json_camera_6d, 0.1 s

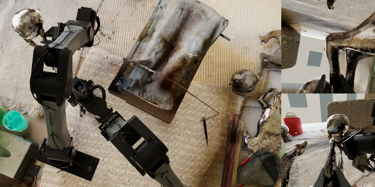R -253 -55 1034, -72 -68 14, 70 -69 21, 19. L -348 -197 1110, -91 -7 40, -10 99 -7, 24. Camera 1229, 0 -27 -96
{"right": {"position": [-0.253, -0.055, 1.034], "rotation": [0.045, -0.248, -0.968, 0.697, -0.686, 0.208], "gripper": 0.019}, "left": {"position": [-0.348, -0.197, 1.110], "rotation": [0.392, 0.108, 0.914, -0.104, 0.992, -0.073], "gripper": 0.024}}

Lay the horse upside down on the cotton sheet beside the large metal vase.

{"right": {"position": [-0.249, -0.050, 1.047], "rotation": [0.059, -0.311, -0.949, 0.697, -0.668, 0.262], "gripper": 0.000}, "left": {"position": [-0.351, -0.188, 1.118], "rotation": [0.343, 0.139, 0.929, -0.107, 0.988, -0.109], "gripper": 0.000}}
